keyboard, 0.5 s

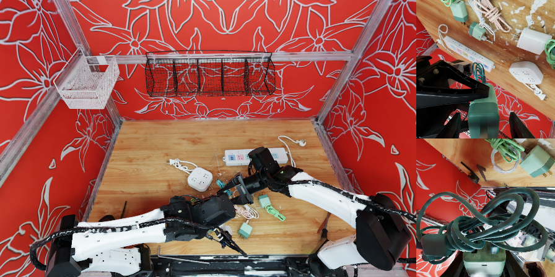R 44 686 321, -88 41 -22, 43 53 -73, 41. L 27 672 307, 33 64 69, -84 53 -9, 55. Camera 880, -1 76 65, 100 1 0

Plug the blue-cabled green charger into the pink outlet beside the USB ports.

R> x41 L> w1 x55
